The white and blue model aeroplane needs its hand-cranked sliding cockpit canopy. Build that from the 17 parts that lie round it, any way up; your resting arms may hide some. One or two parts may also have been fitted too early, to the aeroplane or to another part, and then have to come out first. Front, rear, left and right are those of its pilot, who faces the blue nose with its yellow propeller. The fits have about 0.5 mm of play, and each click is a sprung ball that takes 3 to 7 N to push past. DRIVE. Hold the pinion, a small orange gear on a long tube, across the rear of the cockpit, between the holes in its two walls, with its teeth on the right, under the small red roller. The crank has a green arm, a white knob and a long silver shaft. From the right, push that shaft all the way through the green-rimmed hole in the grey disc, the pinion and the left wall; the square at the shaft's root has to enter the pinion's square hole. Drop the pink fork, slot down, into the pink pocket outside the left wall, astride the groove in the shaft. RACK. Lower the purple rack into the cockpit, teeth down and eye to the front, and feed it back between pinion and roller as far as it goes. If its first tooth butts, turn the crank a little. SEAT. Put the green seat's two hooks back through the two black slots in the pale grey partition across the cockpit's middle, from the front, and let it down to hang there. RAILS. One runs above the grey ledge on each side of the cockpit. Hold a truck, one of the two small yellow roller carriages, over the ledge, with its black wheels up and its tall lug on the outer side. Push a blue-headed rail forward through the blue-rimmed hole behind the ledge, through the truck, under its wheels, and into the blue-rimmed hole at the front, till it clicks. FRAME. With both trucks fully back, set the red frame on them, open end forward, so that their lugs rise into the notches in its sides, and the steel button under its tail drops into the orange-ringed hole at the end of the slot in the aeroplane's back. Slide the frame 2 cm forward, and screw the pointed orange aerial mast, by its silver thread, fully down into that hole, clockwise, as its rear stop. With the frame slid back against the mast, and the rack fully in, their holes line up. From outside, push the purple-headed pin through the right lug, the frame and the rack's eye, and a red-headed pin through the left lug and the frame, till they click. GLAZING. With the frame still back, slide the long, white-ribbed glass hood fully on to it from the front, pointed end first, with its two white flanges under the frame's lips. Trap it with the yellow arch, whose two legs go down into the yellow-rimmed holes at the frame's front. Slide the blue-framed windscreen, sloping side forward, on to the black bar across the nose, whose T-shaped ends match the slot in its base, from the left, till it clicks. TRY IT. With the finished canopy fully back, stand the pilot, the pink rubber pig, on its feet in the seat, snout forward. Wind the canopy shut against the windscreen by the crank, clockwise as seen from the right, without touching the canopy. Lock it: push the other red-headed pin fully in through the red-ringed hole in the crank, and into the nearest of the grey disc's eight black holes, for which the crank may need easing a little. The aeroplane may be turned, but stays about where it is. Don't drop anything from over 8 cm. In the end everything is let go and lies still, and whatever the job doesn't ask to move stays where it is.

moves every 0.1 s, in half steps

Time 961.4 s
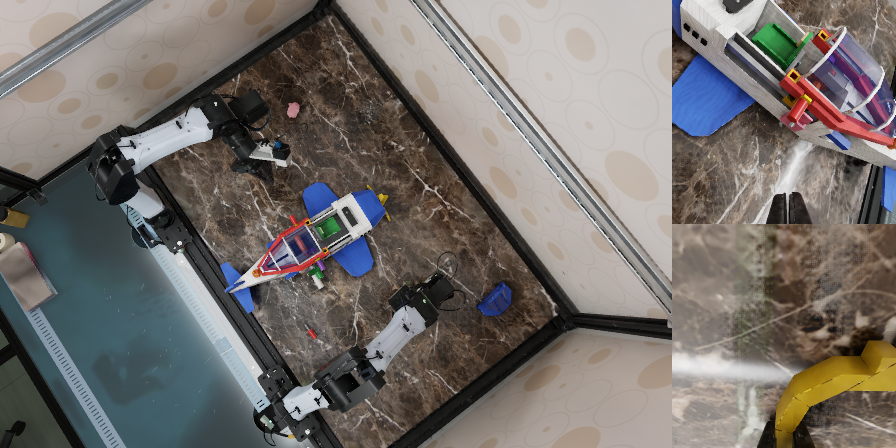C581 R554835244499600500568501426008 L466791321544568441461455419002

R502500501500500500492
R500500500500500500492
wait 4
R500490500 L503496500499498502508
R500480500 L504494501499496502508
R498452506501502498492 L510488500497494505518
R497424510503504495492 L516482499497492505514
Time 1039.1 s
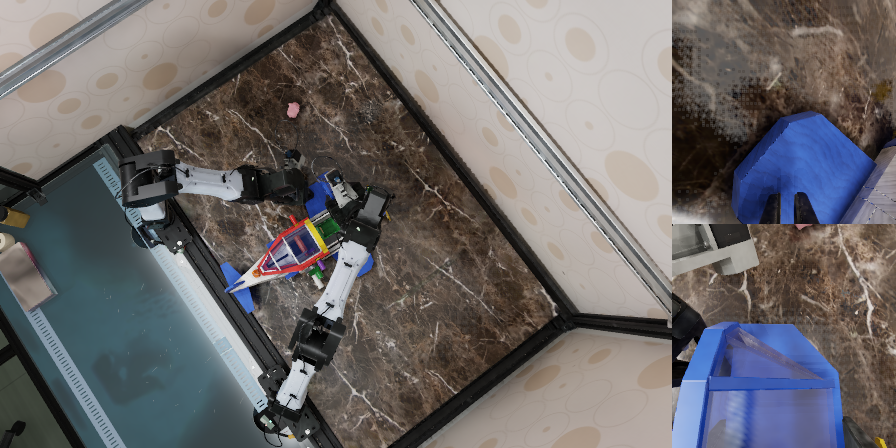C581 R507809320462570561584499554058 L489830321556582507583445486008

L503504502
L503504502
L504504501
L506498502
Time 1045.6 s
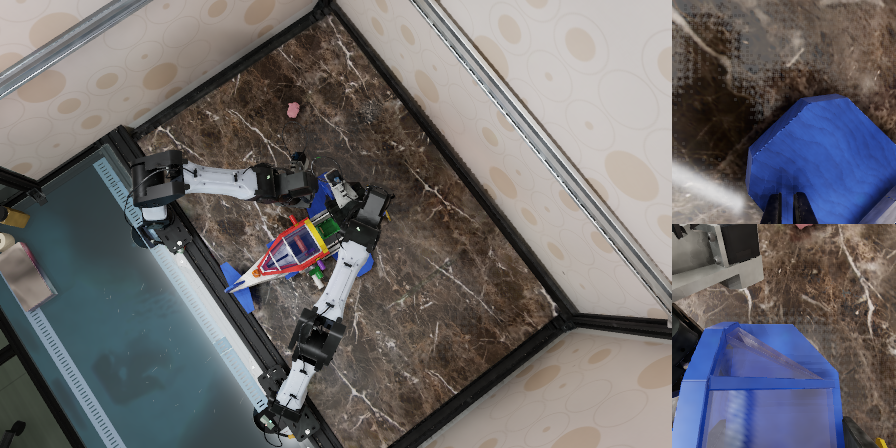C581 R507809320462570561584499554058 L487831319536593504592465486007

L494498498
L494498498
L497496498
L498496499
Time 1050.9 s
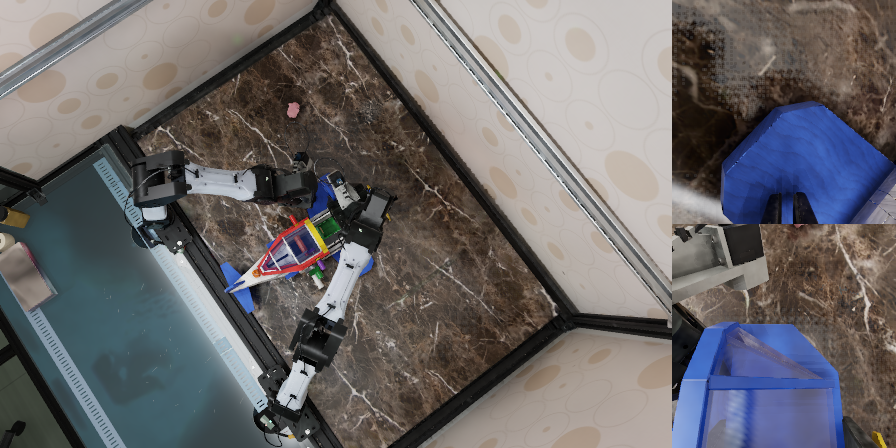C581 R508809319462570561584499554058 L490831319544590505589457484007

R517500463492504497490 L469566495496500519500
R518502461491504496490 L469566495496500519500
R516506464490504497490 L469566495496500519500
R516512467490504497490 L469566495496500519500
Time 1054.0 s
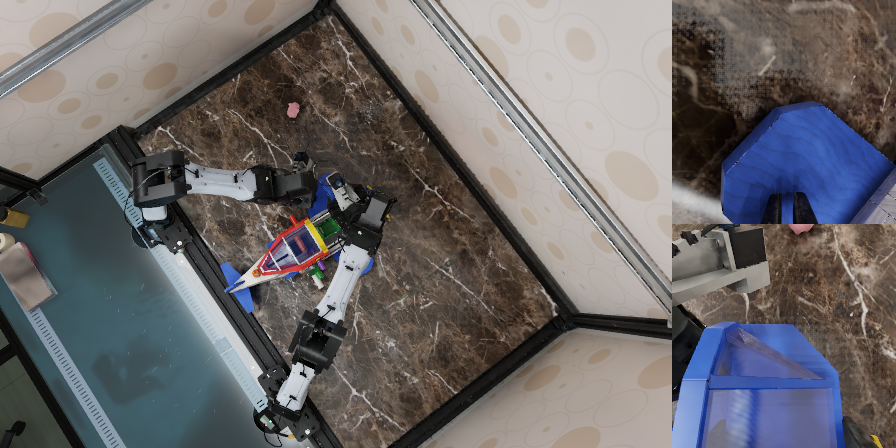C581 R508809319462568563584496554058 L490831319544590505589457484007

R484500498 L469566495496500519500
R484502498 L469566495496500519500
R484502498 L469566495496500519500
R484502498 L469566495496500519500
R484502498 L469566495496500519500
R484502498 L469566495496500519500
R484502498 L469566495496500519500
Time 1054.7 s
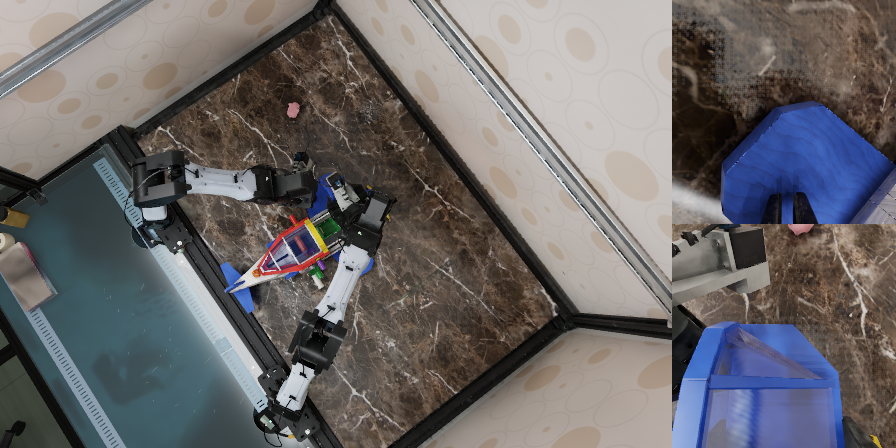C581 R508809319462567564584496554058 L490831319544590505589457484007

R487502498 L469566495496500519500
R487502498 L469566495496500519500
R487502498 L469566495496500519500
R487502498 L469566495496500519500
R487502498 L469566495496500519500
R487502498 L471566496496500519500
R487502498 L469566495496500519500
R500500500500500500490 L469566495496500519500
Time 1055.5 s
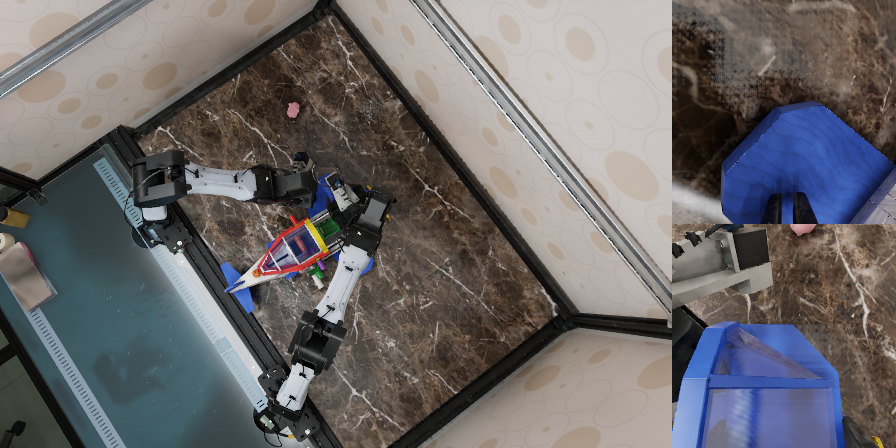C581 R508809319462567563584496555058 L490831319544590505589457484007

R500500500 L469566495496500519500
L469566495496500519500
L469566495496500519500
L469566495496500519500
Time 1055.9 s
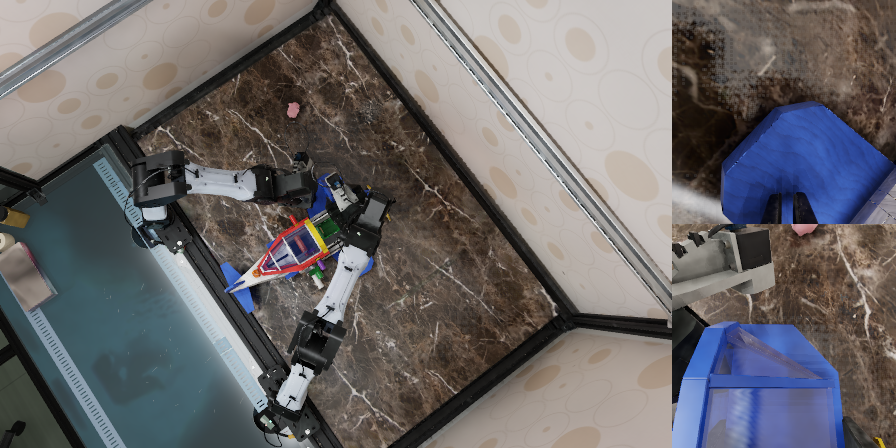C581 R507809319462567563584496555058 L490831319544590505589457484007

L469566495496500519500
R503502502497502500490 L469566495496500519500
R505502503494504501490 L469566495496500519500
R507504505492504501490 L469566495496500519500
R508504506490506500490 L469566495496500519500
R512502511493506500490 L469566495496500519500
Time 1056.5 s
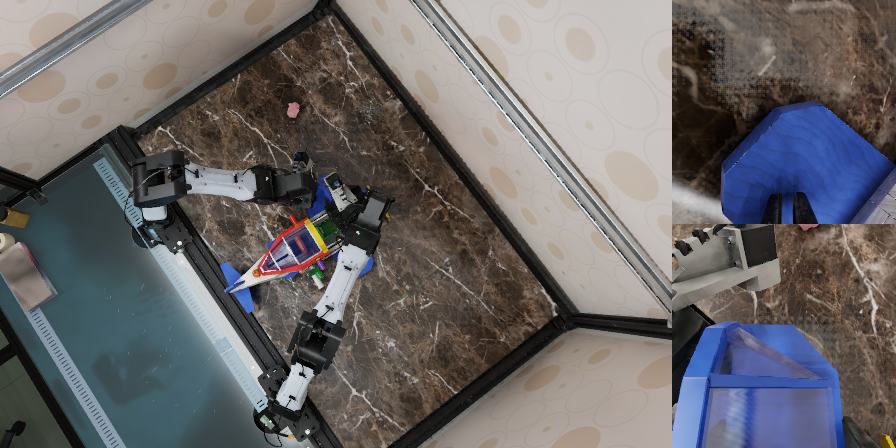C581 R506810318461569561584499555058 L490831319544590505589457484007

R513502512496506499490 L469566495496500519500
R520500514500506497490 L469566495496500519500
R523498516502506497490 L469566495496500519500
R523498516503504495490 L469566495496500519500
R523498516503504495490 L469566495496500519500
R523498516503504495490 L469566495496500519500
R523498516503506495490 L469566495496500519500
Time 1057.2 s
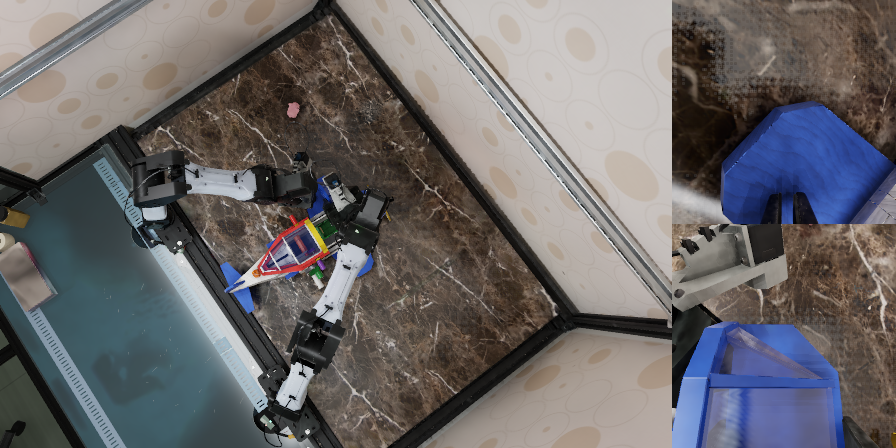C581 R505810318460570559584501555058 L490831319544590505589457484007

R523498516503506495490 L469566495496500519500
R521498515503504495490 L469566495496500519500
R521498515503504495490 L469566495496500519500
R521498515503504495490 L469566495496500519500
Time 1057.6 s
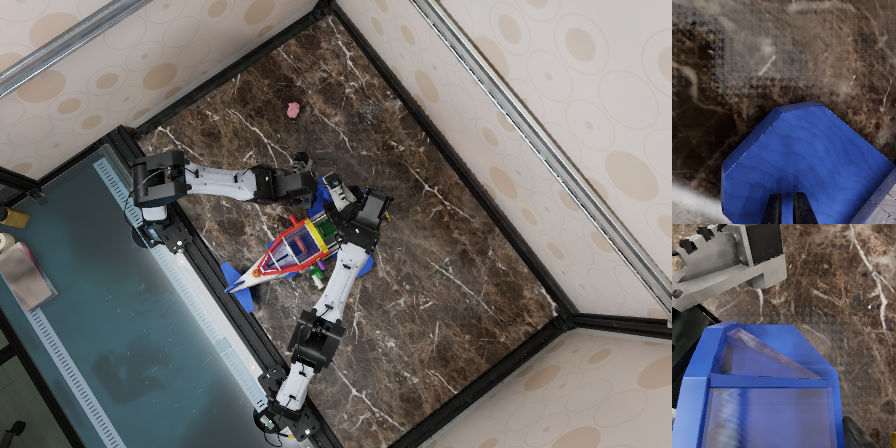C581 R506810318460571559584502554058 L490831319544590505589457484007

R521498515503504495490 L469566495496500519500
R521498515503504495490 L469566495496500519500
R521498515505504496490 L469566495496500519500
R521498515506504495490 L469566495496500519500
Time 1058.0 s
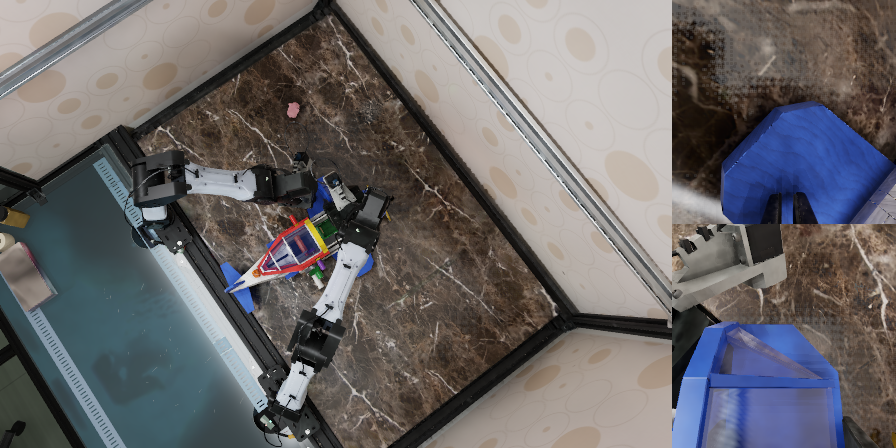C581 R506810318460571558584502554058 L490831319544590505589457484007

R521498515506504495490 L469566495496500519500
R521498515506504495490 L469566495496500519500
R521498515506504495490 L469566495496500519500
R521498515506504495490 L469566495496500519500
R521498515506504495490 L469566495496500519500
R518498516506504495490 L469566495496500519500
R514498515505504496490 L469566495496500519500
R512498511 L469566495496500519500
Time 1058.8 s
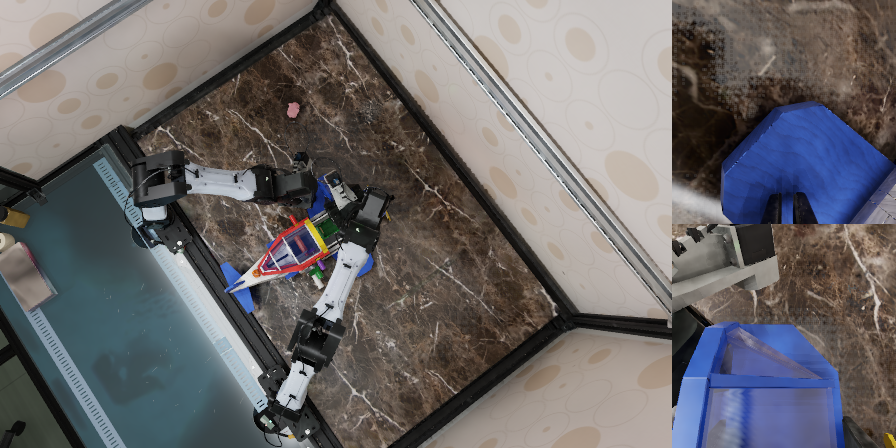C581 R506810319462571560584500554058 L490831319544590505589457484007

R509498509 L469566495496500519500
R507498507 L469566495496500519500
R507498507 L469566495496500519500
R507498507 L469566495496500519500
R507498507 L469566495496500519500
R507498507 L469566495496500519500
R507498507 L469566495496500519500
R507498507 L469566495496500519500
R507498507 L469566495496500519500
R507498505 L469566495496500519500
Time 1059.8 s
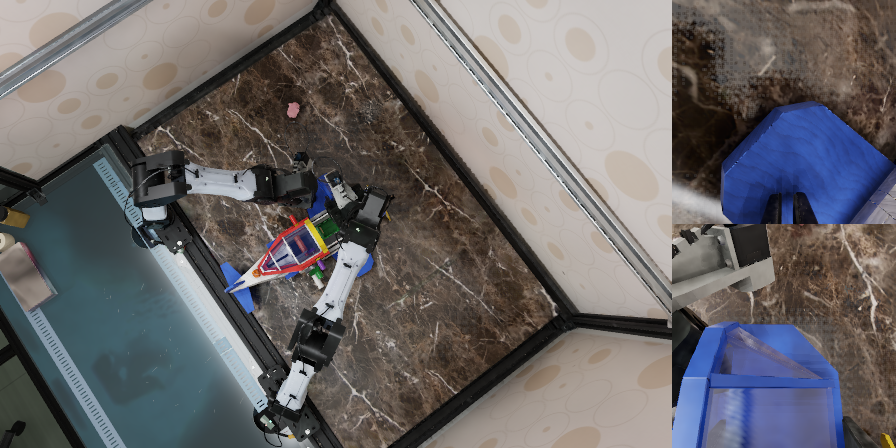C581 R507810319462571560585500553058 L490831319544590505589457484007

R505498503 L469566495496500519500
R505498503 L469566495496500519500
R505500503 L469566495496500519500
R507500500 L469566495496500519500
R511500498501500498490 L469566495496500519500
R512500497 L469566495496500519500
R512500497 L469566495496500519500
R512500494500498497490 L469566495496500519500
R512500494 L469566495496500519500
R513500492 L469566495496500519500
R511500491 L469566495496500519500
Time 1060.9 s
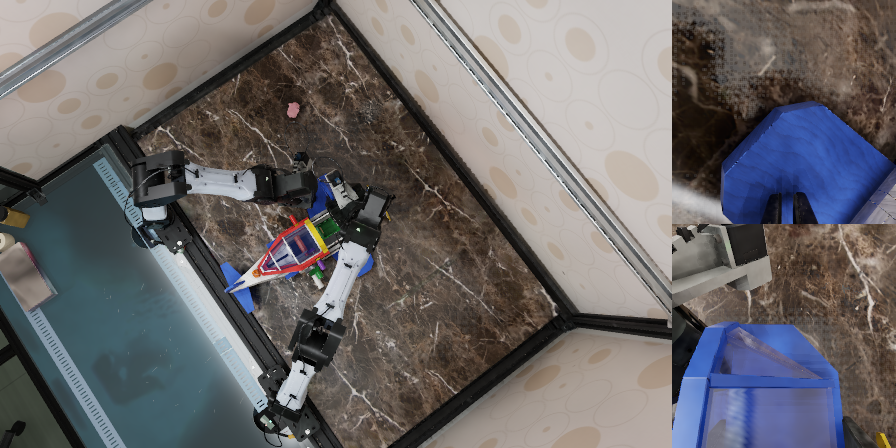C581 R508810319463571560585499553058 L490831319544590505589457484007

R511500491 L469566495496500519500
R511502488 L469566495496500519500
R511502488 L469566495496500519500
R512502487498498499490 L469566495496500519500
R512502487 L469566495496500519500
R509502487 L469566495496500519500
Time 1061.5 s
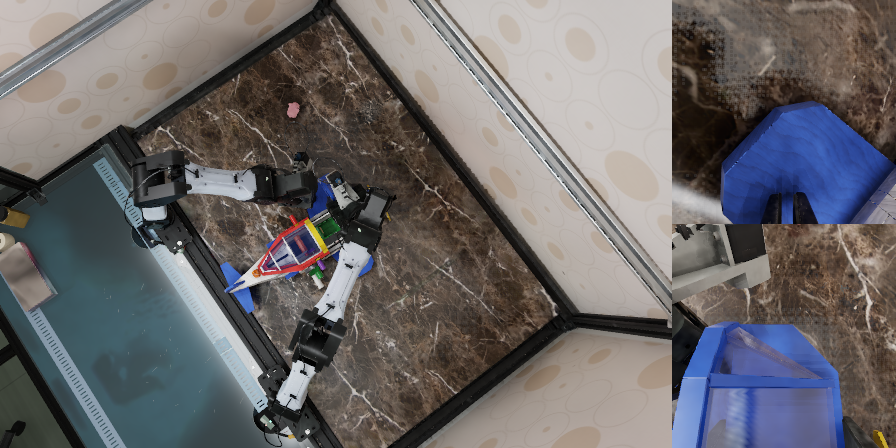C581 R508810319463571560584498554058 L490831319544590505589457484007

R508502489 L469566495496500519500
R509502487 L469566495496500519500
R508502489 L469566495496500519500
R508502489 L469566495496500519500
R508502489 L469566495496500519500
R508502489 L469566495496500519500
R509502487 L469566495496500519500
R508502489 L469566495496500519500
R508502489 L469566495496500519500
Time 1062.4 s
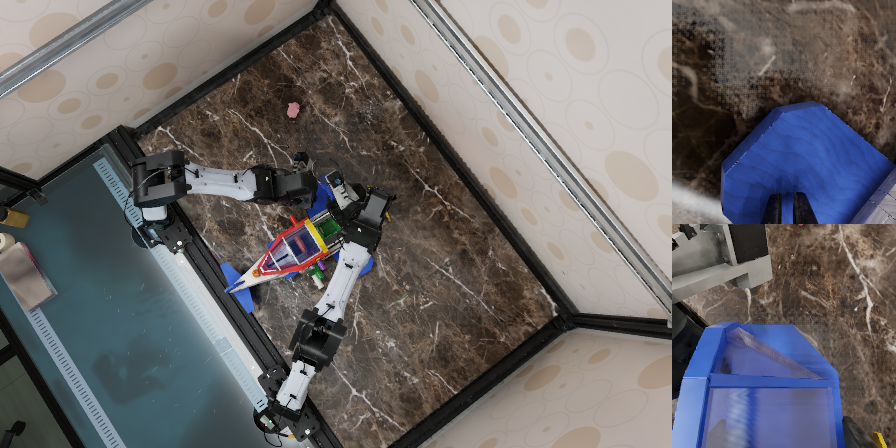C581 R508810319463570560584498555058 L490831319544590505589457484007

R508502489 L469566495496500519500
R508502489 L469566495496500519500
R508502489 L469566495496500519500
R510502490 L469566495496500519500
R509502491 L469566495496500519500
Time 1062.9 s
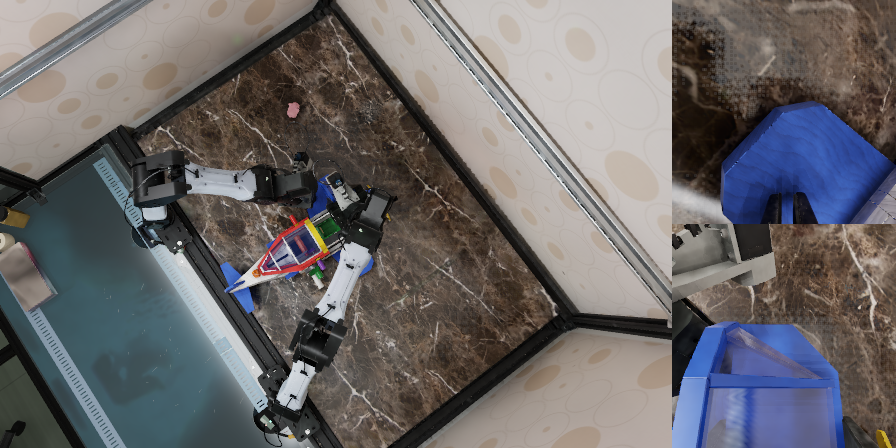C581 R508810318461570559583499555058 L490831319544590505589457484007

R509502494 L469566495496500519500
R500500500500500500490 L469566495496500519500
L469566495496500519500
L469566495496500519500
L469566495496500519500
R502496497501502498490 L469566495496500519500
R507494493500504497490 L469566495496500519500
R509492491501506496490 L469566495496500519500
R509486487501506496490 L469566495496500519500
R510484483501506496490 L469566495496500519500
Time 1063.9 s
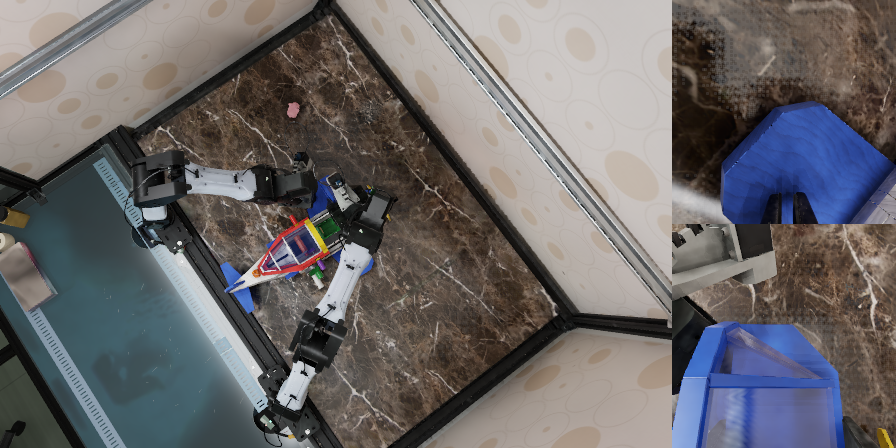C581 R508810318461570560583499555058 L490831319544590505589457484007

R511482481501506496490 L469566495496500519500
R514482478498506496490 L469566495496500519500
R513484475498506496490 L469566495496500519500
R517486470495508497490 L469566495496500519500
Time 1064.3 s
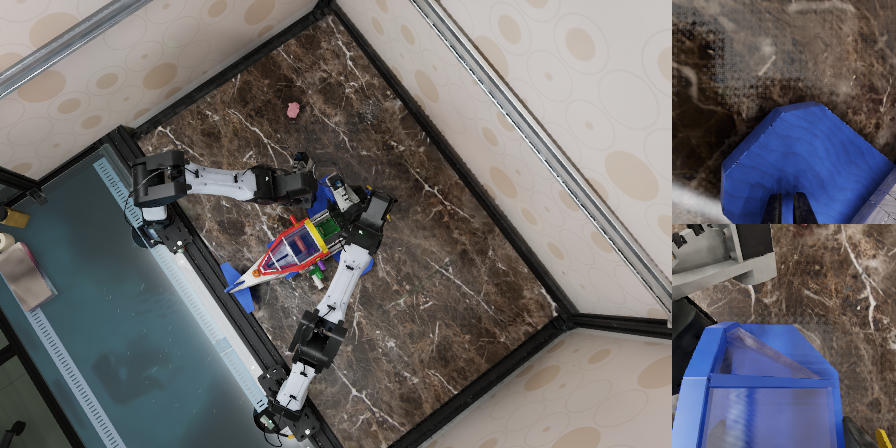C581 R508810318461569561583498555058 L490831319544590505589457484007

R520490465493508495490 L469566495496500519500
R523490465493510495490 L469566495496500519500
R524492460491510496490 L469566495496500519500
R529494457488510496490 L469564495496500519500
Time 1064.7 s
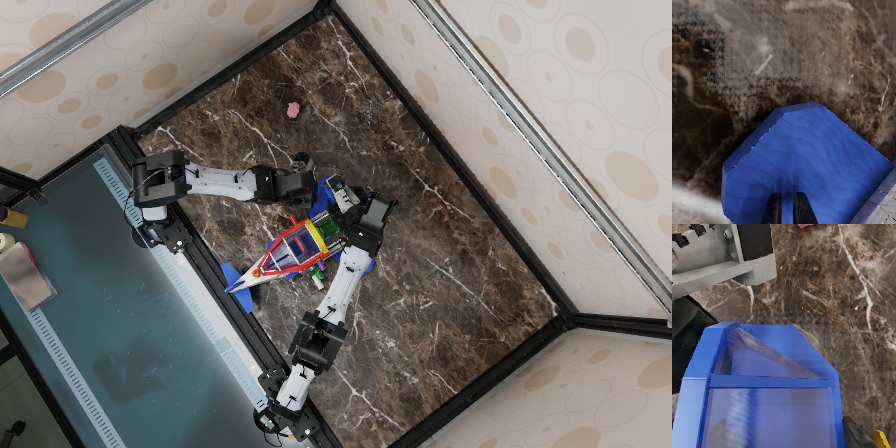C581 R508809317462569562584498555058 L491831319544589505589457484007

R529496457486510495490 L468566497498500520500
R529496457486510495490 L465566497498500520500
R530496455488510496490 L465566497498498520500
R531496453488510496490 L464566499498498520500
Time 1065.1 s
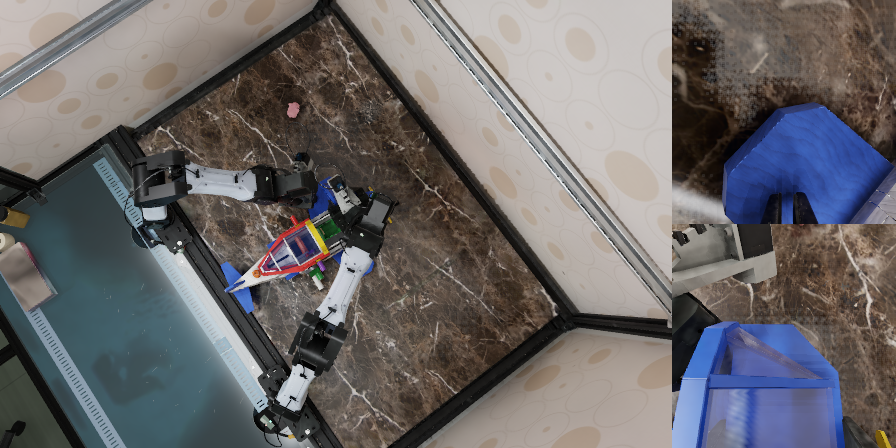C581 R509809317462569561584498554058 L491831319545589504588456484007

R531496453489510495490 L464564499499498522500
R531496453489510495490 L461566499498498523500
R531496453489508495490 L461566499498498523500
R526494457489508495490 L460566501500498524500
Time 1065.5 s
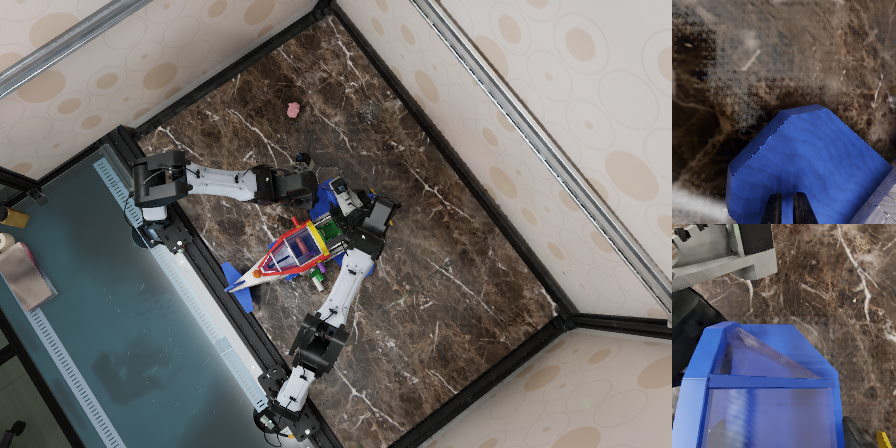C581 R510809315462569562584498554058 L492831318546589503588455484007

R525492459491506496490 L459566502500498524500
R522490459492506494490 L459566502500498524500
R522488459493506495490 L459566502500498524500
R522494462492506497490 L458566504500498524500
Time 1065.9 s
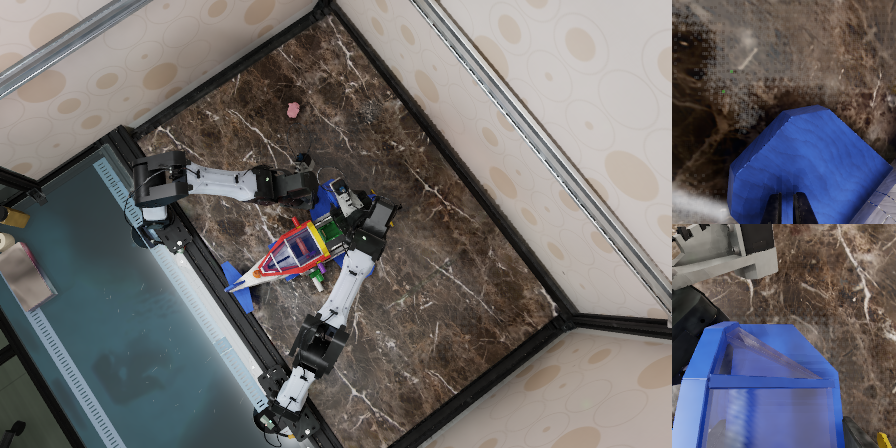C581 R510809315462569562584498554058 L492831318547588503587454483007

R522500466491506496490 L456566503501496526500
R519506470490504497490 L456566503501496526500
R520510472490504497490 L455566505501496526500
R520510472490506497490 L455566505500496527500
R520510472490506497490 L455566505500496527500
R521510471490506497490 L455566505501496526500
R521510471490506497490 L458564504500496524500
R520510472490506497490 L458564504500496524500
R520510472490506497490 L458564504501496526500
R521510471490506497490 L458566504501496526500
R521510471490506497490 L457566506501496526500
R519508477491506499490 L457564506501496526500
R516506482491506499490 L457564506501496526500
R512504487493508500490 L457566506501496526500
R510502490494508501490 L458564504501496526500
R508502496494508501490 L458564504501496526500
R504500498493510503490 L458564504501496526500
R506502499493510503490 L458564504500496524500
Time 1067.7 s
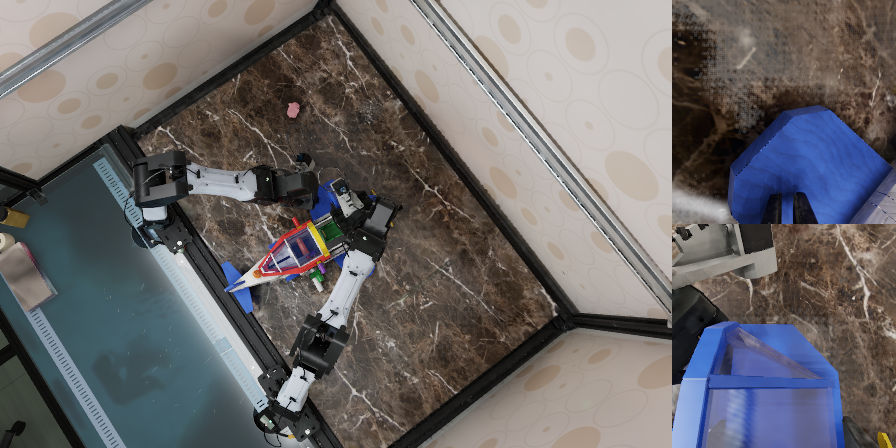C581 R511809315462569562585499553058 L492831318547588503587454483007

R507502497494508501490 L458564504500496524500
R504500498497506500490 L458564504500496524500
L458564504501496526500
L458564504501496526500
L457566506501496526500
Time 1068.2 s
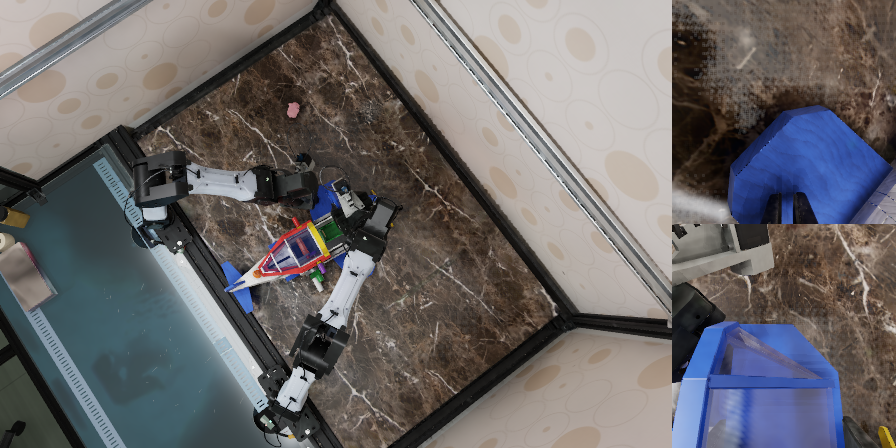C581 R511810314462569561585500552058 L492831318547588503587454483007

L458564504501496526500
L458564504501496526500
L458564504501496526500
L458564504500496524500
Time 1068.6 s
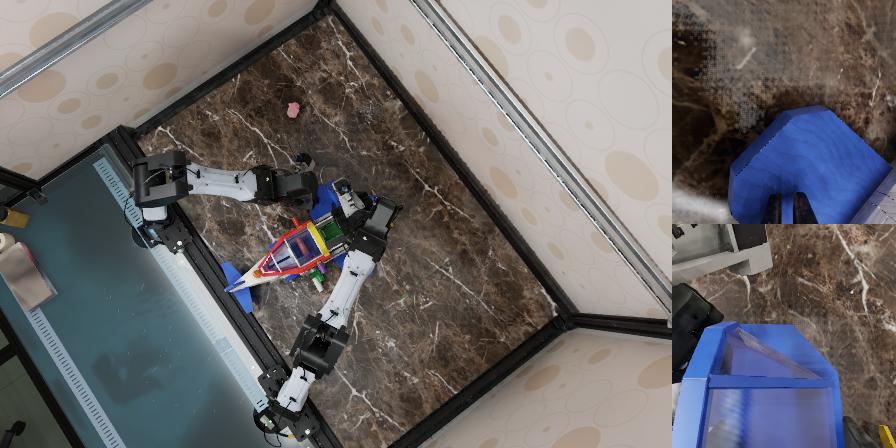C581 R511810314463570561586501551058 L492831318547588503587454483007

L458564504500496524500
L458564504500496524500
L458564504501496526500
L458564504501496526500
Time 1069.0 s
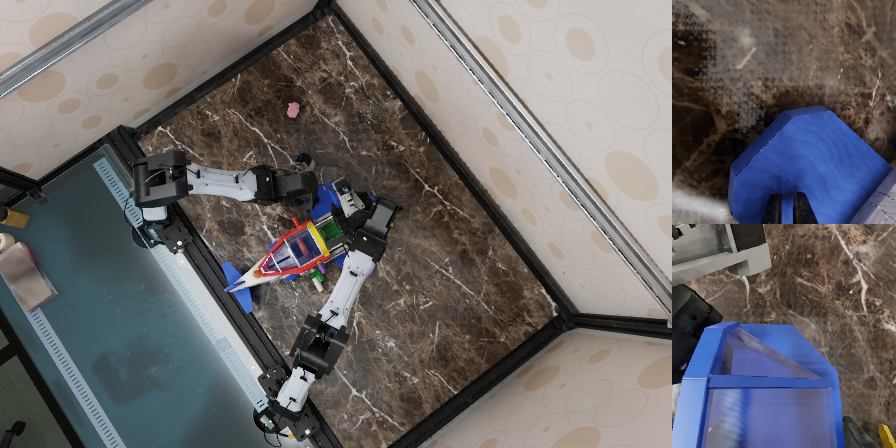C581 R511810314463569562586501551058 L492831318547588503587454483007

L431582507500496537500
L407602510502494548500
L407606510502494548500
L387620507502494556500
L388622506502494556500
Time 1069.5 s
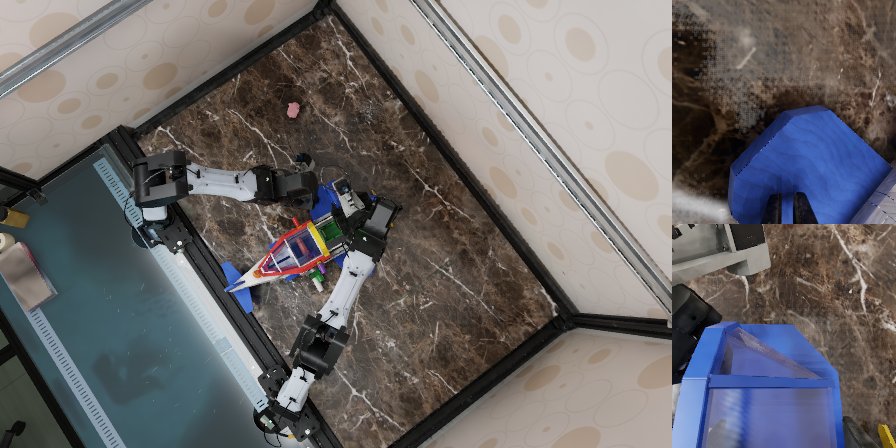C581 R511810314463570562586501550058 L492831318547588503587454483007

L388622506502494556500
L388622506502494556500
L388622506502494556500
L388622506502494556500
L388622506502494556500
L388620506502494556500
L388620506502494556500
L388620506502494556500
L388620506502494556500
L388620506502494556500
L389620504502494556500
L388622506502494556500
L500500500500500500500
hold
L494506501
L490510503
L490502503
L492492501
L483490507497476515500
L475486514497454525500
L474492519496444526500
L479502519498446523500
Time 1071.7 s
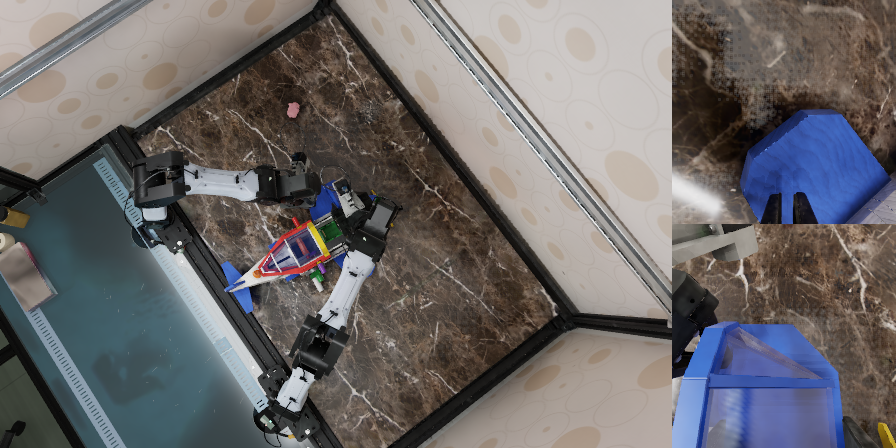C581 R511810314464570562586501550058 L490829319539592507592461498007

L480516515499460519500
L481526513501472516500
L489520509502484511500
L497510508501490506500
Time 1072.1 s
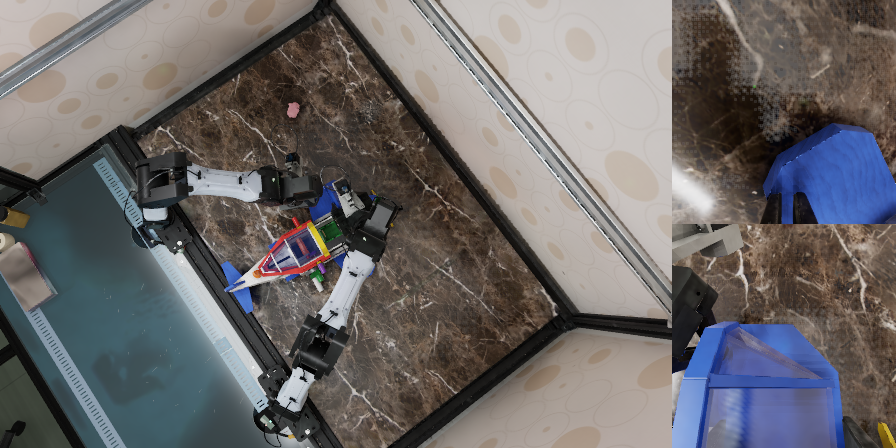C581 R511810314464570562586501550058 L488831319533594511594467509007

L501506508502492504500
L501506508502492504500
L503506507502494504500
L503506507502494504500
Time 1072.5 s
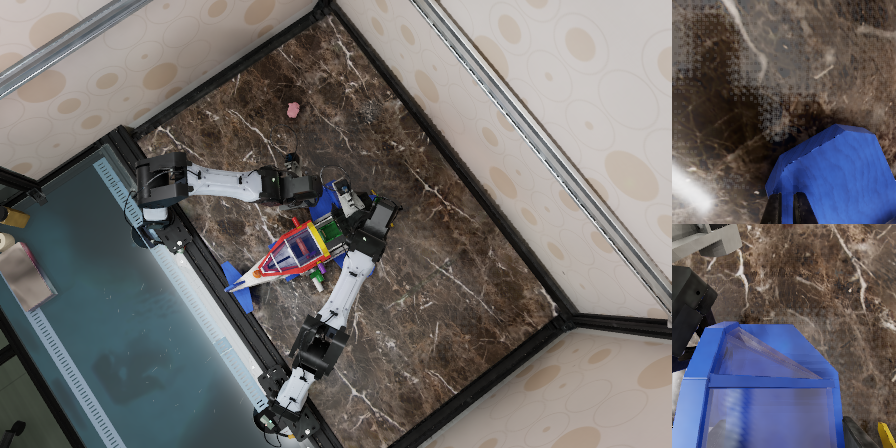C581 R511810314464570562586501550058 L487831320532594511594467510007

L504506508502494504500
L504506508503494502500
L504506508503494502500
L504504508503494502500
L504504508503494502500
L504504508503494502500
L504504508503494502500
L504504508503494502500
L505504506502494501500
L504504505
L502502504
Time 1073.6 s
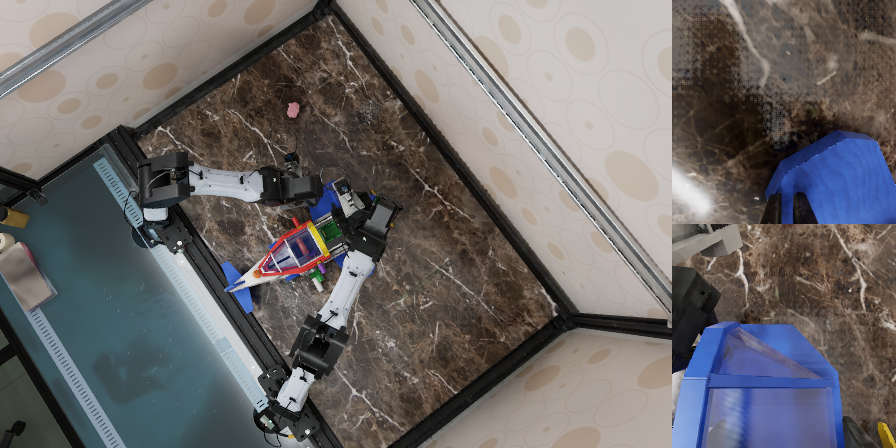C581 R511810314464570562586501550058 L488831320531594512594467511007

hold
hold
L503502502
hold
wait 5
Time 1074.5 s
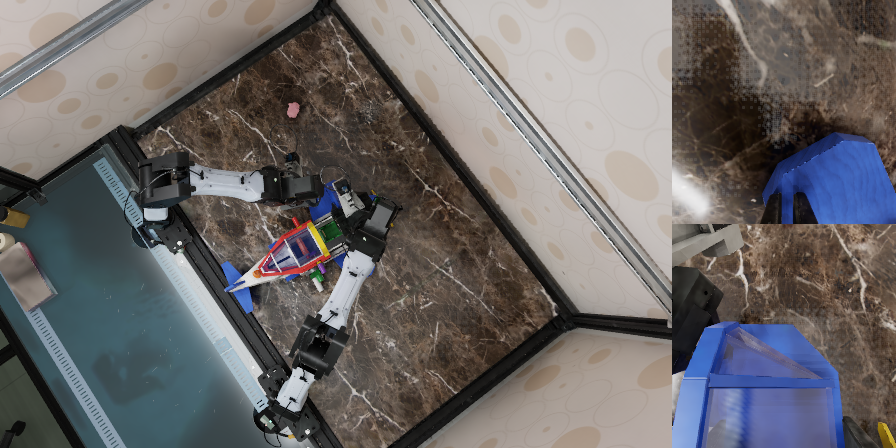C581 R511810314464570562586501550058 L488831320531594512594467512007

L497506500
L497506500
L497506500
L497506500
L489526505
L487532505
L484536506
L483538503
L484540501
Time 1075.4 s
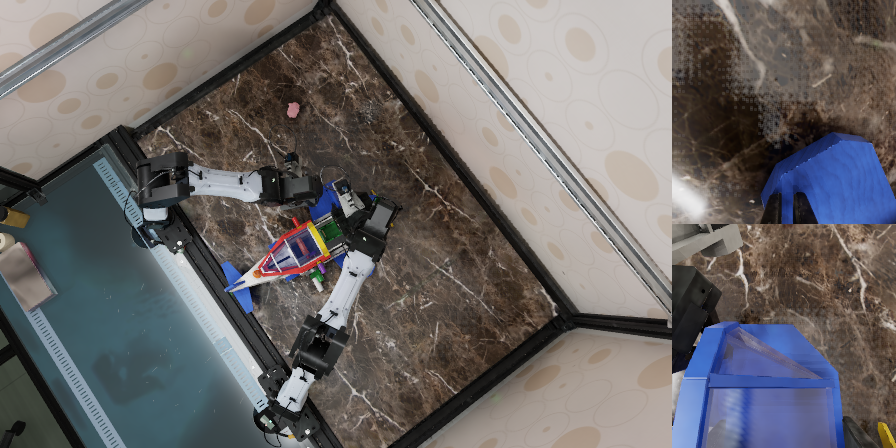C581 R511810314464570562586501550058 L488831320534593513593465512007

L483540500500502507500
L483542500500502507500
L480542500500502507500
L480546500499502509500
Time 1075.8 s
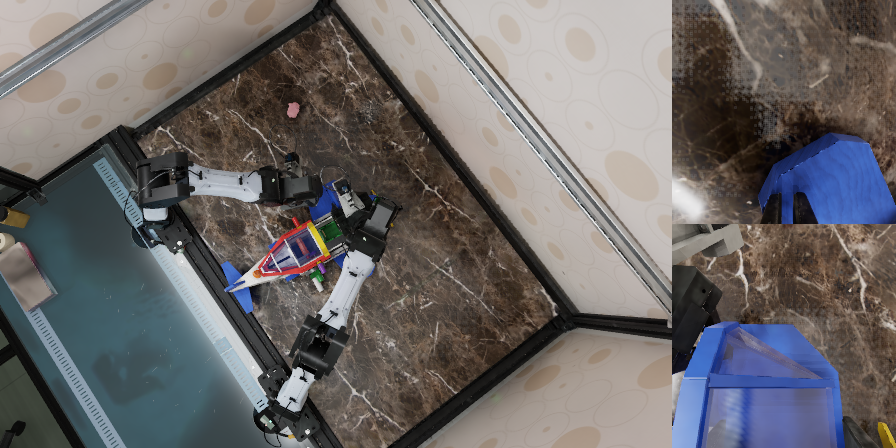C581 R511810314464570562586501550058 L488831321534593513593464512007

L477546501499502509500
L477546501499502509500
L477548501499502509500
L477548501499502509500
L477548501499502509500
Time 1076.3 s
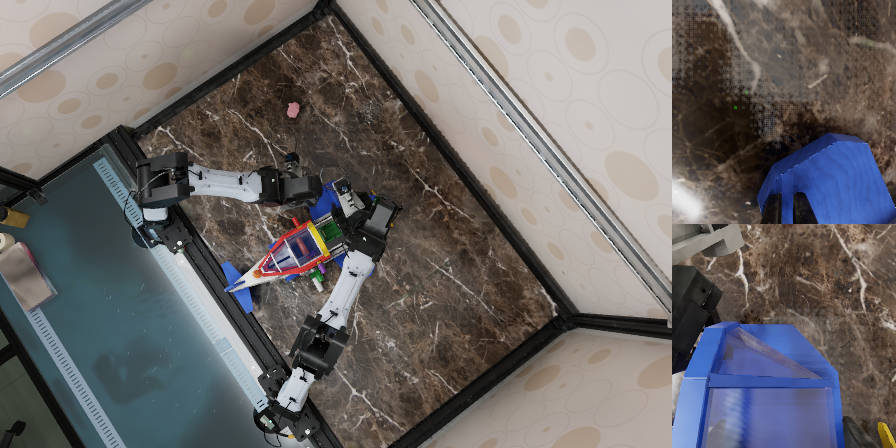C581 R511810314464570562586501550058 L489831321535593513592464512007

L476550500499502509500
L474550501499502509500
L474552501497502510500
L474554501499502512500
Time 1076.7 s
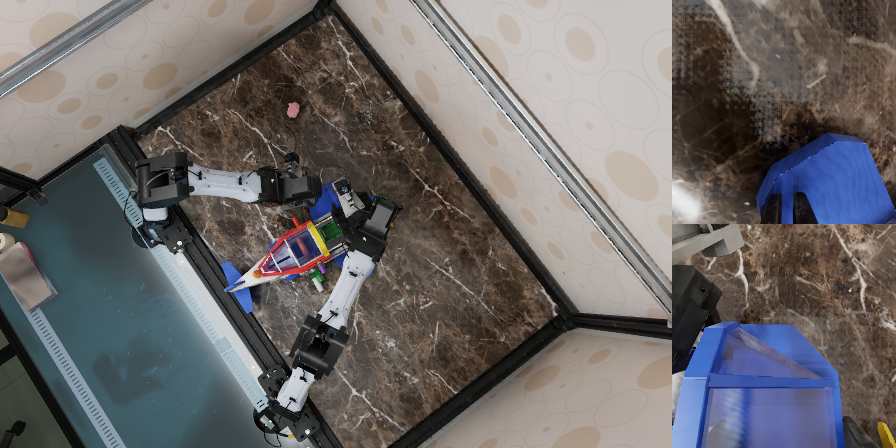C581 R511810314464570562586501550058 L489831321536592513592463512007

L473554500499502512500
L472556502499502512500
L469558502498502513500
L469558502498502513500
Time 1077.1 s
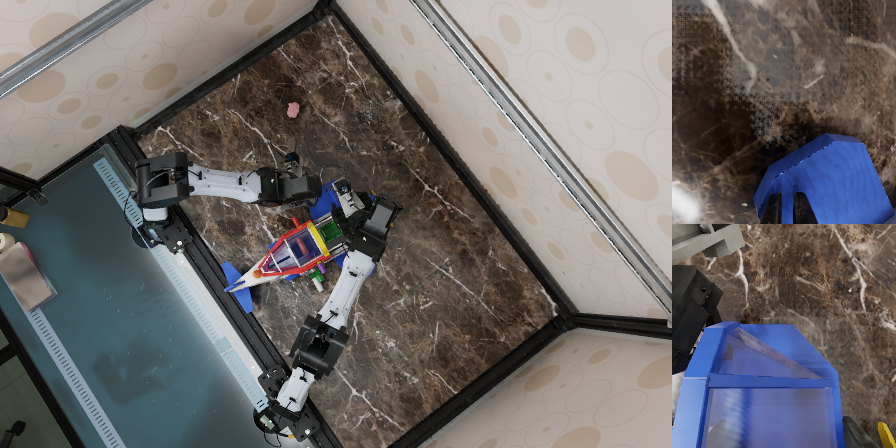C581 R511810314464570562586501550058 L489831321536592513592462512007

R501496498 L469560502498502513500
R502490494 L467560501498502513500
R504486491 L467560501498502513500
R505480489502500501490 L467562501498502513500
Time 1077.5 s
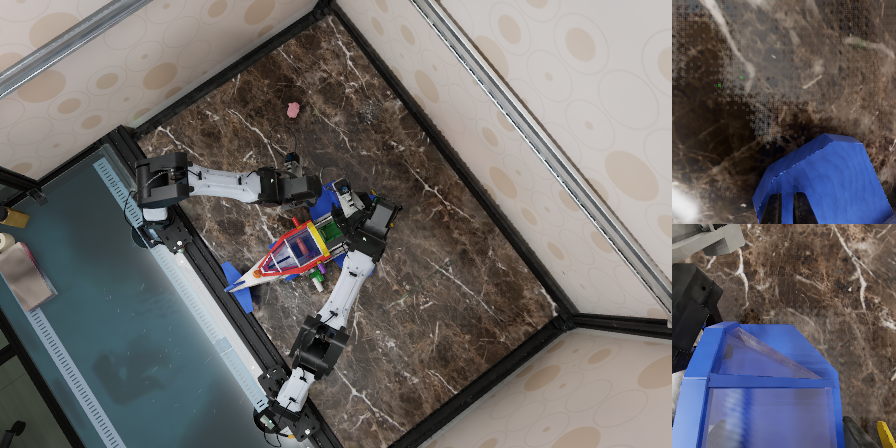C581 R511810314464570561586500550058 L489831321537592513592461512007

R504480491 L467562501497502515500
R505482486 L466562503498502516500
R506482485503500500490 L464564502498502516500
R508484481 L464564502498502516500
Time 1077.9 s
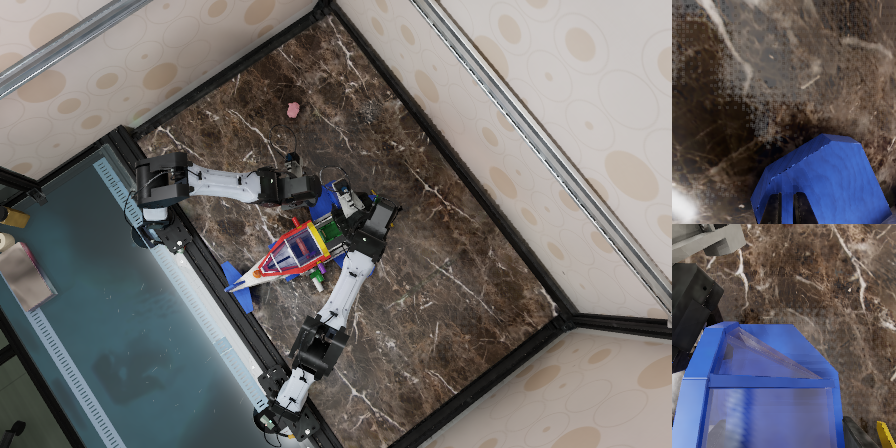C581 R511810314464570562586500550058 L489831321538592514591461511007

R510484480502502497490 L464566502498502516500
R512488477500502500490 L462568502497502518500
R514490473496502502490 L460570501497502518500
R500500500500500500490 L457570501497502518500
